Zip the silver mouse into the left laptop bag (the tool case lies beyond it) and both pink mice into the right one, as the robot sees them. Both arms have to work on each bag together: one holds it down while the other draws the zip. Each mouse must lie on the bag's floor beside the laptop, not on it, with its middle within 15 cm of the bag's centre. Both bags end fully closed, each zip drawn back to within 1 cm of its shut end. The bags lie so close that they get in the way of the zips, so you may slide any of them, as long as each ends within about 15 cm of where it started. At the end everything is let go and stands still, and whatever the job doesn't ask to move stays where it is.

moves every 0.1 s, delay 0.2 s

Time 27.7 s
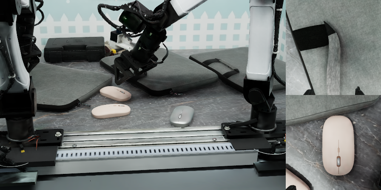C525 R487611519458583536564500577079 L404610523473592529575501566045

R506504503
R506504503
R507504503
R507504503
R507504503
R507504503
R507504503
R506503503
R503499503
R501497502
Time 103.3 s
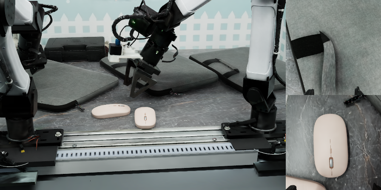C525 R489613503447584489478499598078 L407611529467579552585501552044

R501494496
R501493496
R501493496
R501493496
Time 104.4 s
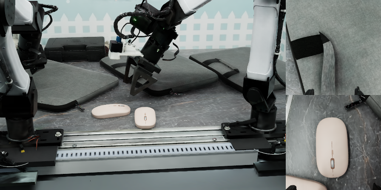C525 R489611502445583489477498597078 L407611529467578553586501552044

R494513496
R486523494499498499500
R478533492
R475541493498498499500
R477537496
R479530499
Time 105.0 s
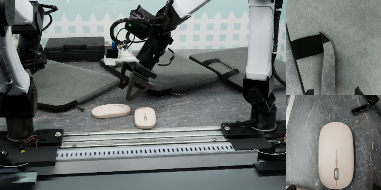C525 R485616500446583486473499596078 L407611529467578553586501552044

R481526499
R482526499
R487521501
R492515503501503499500
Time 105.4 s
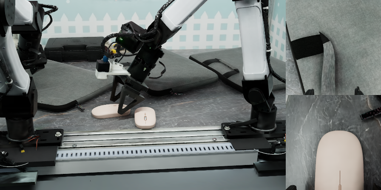C525 R479624498445582484472500596078 L407611529467578553586501552044

R495509504501503499460
R497508504501503499460
R498508503501502498460
R498508503501502498460
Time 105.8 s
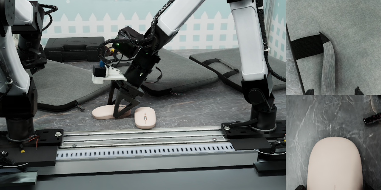C525 R477627497445582484472499596057 L407611529467578553586501552044

R498508503501502498460
R498508503501502498460
R498494503
R498479503
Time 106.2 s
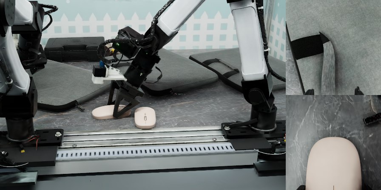C525 R477627497445582484472499596057 L407611529467578553586501552044

R496470499501503498490
R493463495
R484473480501504501490
R478488469501506501490
R482508473500506500490
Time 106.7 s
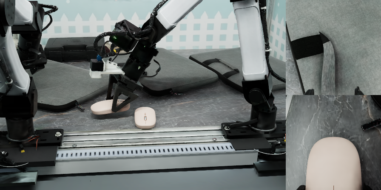C525 R475619495446583485473499596057 L407611529467578553586501552044

R486519486500507501490
R491525502500507501490
R497529508501507500490
R497524507501505500490
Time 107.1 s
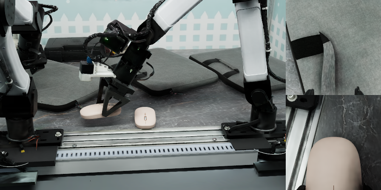C525 R471621485446583485472500596057 L407611529467578553586501552044

R496519507501504502490
R495513507501503502490
R498512506501503500490
R501511505501503499522
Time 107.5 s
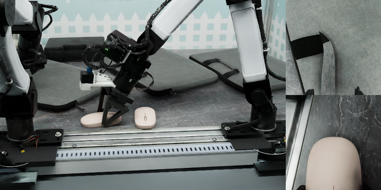C525 R470627486444582487475499597057 L407611529468578553586501552044

R502511505501503498522
R502511505501503498520
R502511505500503498500
R503510505500502498500
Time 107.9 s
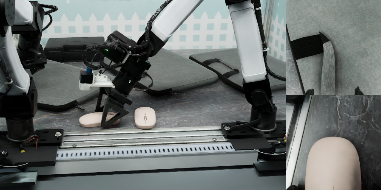C525 R470627486444582487476498597078 L407611529468578553586501552044

R502510505500502498500
R503509504
R502508503
R506494504
R509481505
R511470506
R509459507
R508459519501505501500
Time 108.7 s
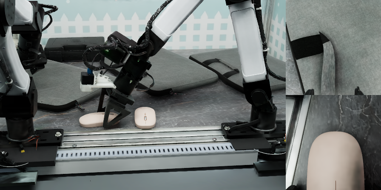C525 R472626486446583487476500597078 L407611529468578553586501552044

R510465529500508499500
R518474551499521495467
R524478566498531493467
R528480577498540492482
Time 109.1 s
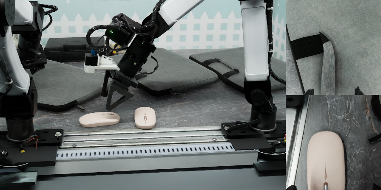C525 R475614493445583491484500599064 L407611529468578553586501552044

R529481582498545491500
R529483583498547492500
R529487584497549492500
R531497584496550491500
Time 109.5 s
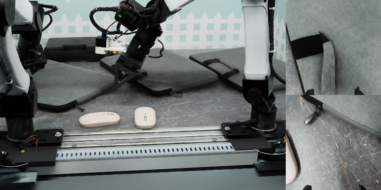C525 R482608517451586511525502597046 L407611529468578553586501552044

R533504584496550491500
R534508582496549491500
R534507583498548492500
R528511571499538494500
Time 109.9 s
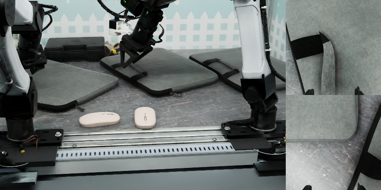C525 R488605540463589527562502578046 L407611529468578553586501552044

R523516557499528495500
R517515532499517495500
R510510517500510496500
R507504508500506497500
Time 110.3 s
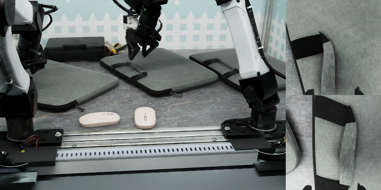C525 R495608561478591536586501552046 L407611529468578553586501552044

R504501506501504498500
R503501507501503498500
R503501507501503498500
R503501507502503498500
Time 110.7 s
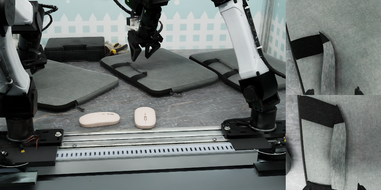C525 R496609563480591536588500548046 L407611529468578553586501552044

R503502507501503498500
R503502507501503498500
R503502507501503498500
R503502507501503498500
R503503507501503498500
R503503507501503498500
R504503506501503498500
R503503507501503498500
R503503506501502498500
R503503506501502498500
R504503507501502498500
R503503507501502498500
R503503506501502498500
R503503506501502498500
R503503506501502498500
R503503507501503498500
R503503507501503498500
R503503506501502498500
R503503505501502498500
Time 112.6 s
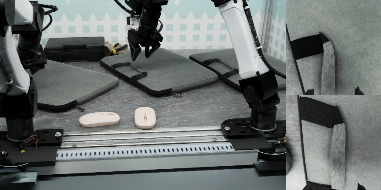C525 R496609563481591536588500547046 L407611529468578553586501552044

R503503505
R500512509501502498500 L495508504
R496521514501502498500 L491517507500499500500
R493530518501502498500 L488524510500498500500
R491533521502503499500 L488524513
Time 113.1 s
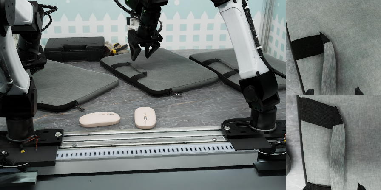C525 R496610563481591536588500547046 L406612530467579552585501553044

R494526516502502499500 L493519511502500500500
R498518512502502499500 L497515507502501500500
R500512508 L502515503501502500500
R502513505501502499500 L503517499499502500500
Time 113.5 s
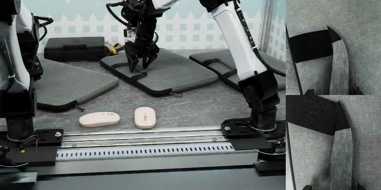C525 R494621566484593533588499547046 L402622530466581548584502555044

R504519502499502498500 L503516496497502499486
R507524499498502496500 L503516492495502499486
R508524498498502496485 L504516489493502499480
R508522498497502496485 L504516489492502498488
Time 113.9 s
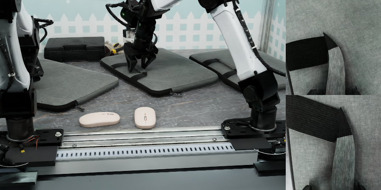C525 R493621567482592535588499547046 L402622533465578553584500555035

R508522497497502496491 L504516488492502498493
R506522495496501496500 L504516488492502498500
R506522495496500496500 L504516488492502498500
R506522495497500496500 L504516488492501498500
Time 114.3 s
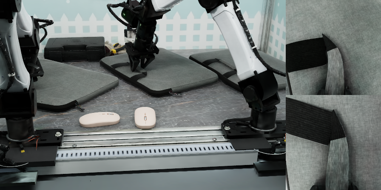C525 R494621568483592536589499545031 L402622533465577553584500555021

R506522495496500496488 L504516488492501498479
R506522495496501496488 L504516488492501498479
R506522495496500496493 L504516488492502498483
R504522494496500497500 L504516488492502498484
R504522494496500497500 L504516488492502498484
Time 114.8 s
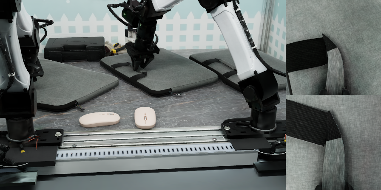C525 R495621568484592537589498545022 L402622533465577553584500555017

R504522494496500497500 L504516488492502498484
R504522494496500497479 L501502499498507500490
R504522494496500497479 L499487511504513502490
R494511490498500500483 L494487509503517503490
R484500486499499503483 L492488508503520503490
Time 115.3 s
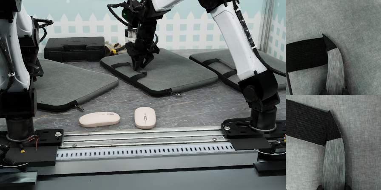C525 R495621568484592537589498545018 L401622533466577554584500554017

R479500480499501503483 L492489508504521503490
R476499475499502504490 L493489510505522503490
R473499471499503504490 L494489511505523503490
R474499471499504503490 L494489512505523503490
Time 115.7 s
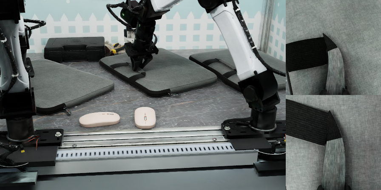C525 R493621567484591538590498544018 L396622532472578556589500545017

R476498473499505503490 L494490514505523503490
R477497475499506503490 L493490516505523503490
R477497480499507503490 L493490517504523503490
R477496483499507503490 L493491517504523503490
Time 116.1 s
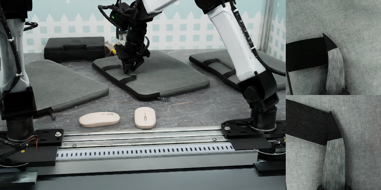C525 R485621559484591539591499542018 L391622531480578559595500532017

R475495487499508504490 L493491517504523503490
R472495489500508504490 L493492516504523503490
R470494490500508504490 L493492516503523503490
R468494491500508504490 L493493516503523503490
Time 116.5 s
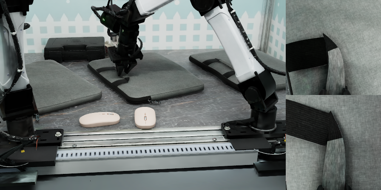C525 R480621556485591540593499537018 L387622533487578562598500521018

R468493493501509505490 L495493515503520502490
R468493494501509505490 L497493514503518502490
R467493496501510505490 L502494511503515502490
R466492498501510505490 L505494509503512502490
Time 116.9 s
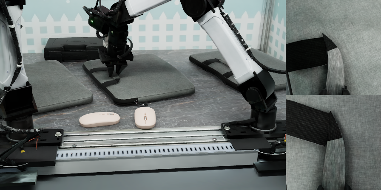C525 R472621553488591541595499530018 L382622536496578563600500507017

R469492499501509505490 L506494508503510502490
R474492499501508505490 L507494508503510502490
R482493499501506505490 L506494508503510502524
R487493499501504505490 L507494508503510502524
